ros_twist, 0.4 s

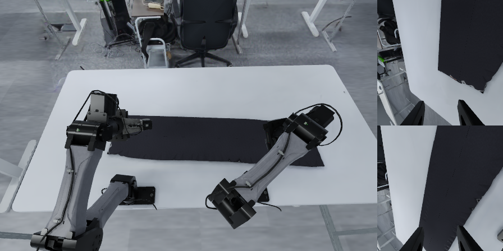R 155 -290 227, 56 7 -83, -81 -19 -56, 42. L 204 218 239, 62 -1 -78, -78 -1 -62, 42. Camera -180 -11 834, 53 0 -85, -2 -100 -1

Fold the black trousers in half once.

right_twist: {linear: {x: 0.010, y: -0.038, z: 0.035}, angular: {x: -0.05, y: 0.04, z: 0.03}}
right_gripper: {position: 0.042}
left_twist: {linear: {x: 0.004, y: 0.036, z: 0.039}, angular: {x: 0.01, y: 0.05, z: 0.01}}
left_gripper: {position: 0.042}
